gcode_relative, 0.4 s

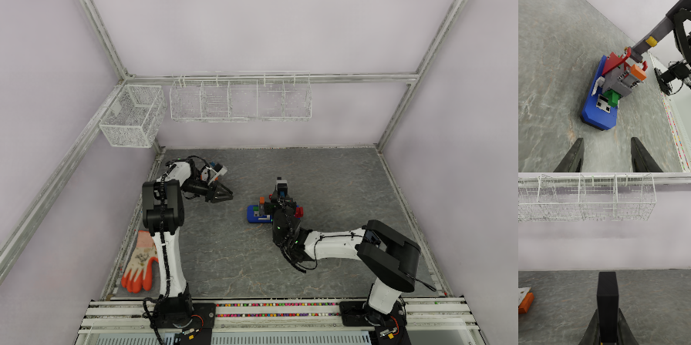R 352 -12 213, 100 -1 -1, -1 -100 1, 14. L 392 172 115, -8 -93 -35, -81 -14 56, 42. Camera -118 54 881, 63 0 -78, -1 -100 -1

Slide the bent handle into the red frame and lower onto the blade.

T1 G91 G1 X0.2 Y8.3 Z0.6 A0.6 B0.5 C0.0 S0.0
T2 G91 G1 X0.0 Y0.0 Z0.0 A0.0 B0.0 C0.0 S44.2
